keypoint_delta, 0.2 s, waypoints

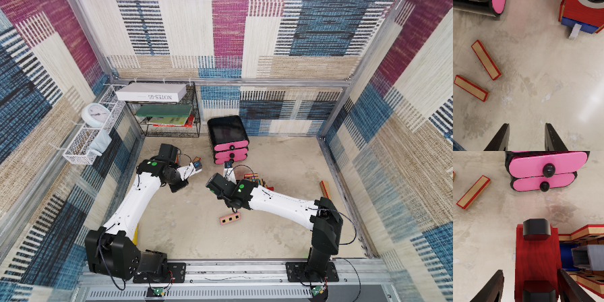R 12 745 409, -7 72 69, 100 1 10, 57. L -179 729 420, 21 91 36, 46 23 -86, 34. Camera 911, 1 78 63, 100 -1 0

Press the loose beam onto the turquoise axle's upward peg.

R503500498499504497508501498 L500500500502501496498499504
